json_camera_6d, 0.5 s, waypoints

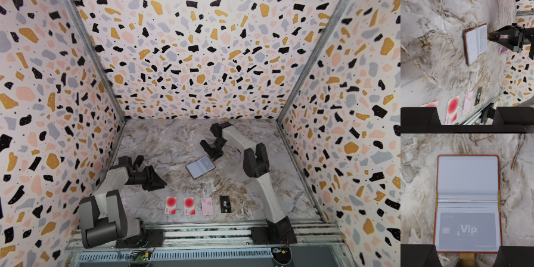R 82 156 1012, -43 77 47, -53 -64 56, 19. L -177 252 794, 77 16 62, 53 -70 -48, 22. Camera 883, 3 -66 -75
{"right": {"position": [0.082, 0.156, 1.012], "rotation": [-0.728, 0.009, -0.685, -0.532, -0.637, 0.557], "gripper": 0.019}, "left": {"position": [-0.177, 0.252, 0.794], "rotation": [-0.359, -0.699, 0.619, 0.534, -0.697, -0.478], "gripper": 0.022}}

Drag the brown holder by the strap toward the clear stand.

{"right": {"position": [0.082, 0.156, 1.012], "rotation": [-0.726, 0.001, -0.688, -0.531, -0.637, 0.559], "gripper": 0.033}, "left": {"position": [-0.177, 0.252, 0.794], "rotation": [-0.359, -0.698, 0.620, 0.533, -0.698, -0.478], "gripper": 0.022}}
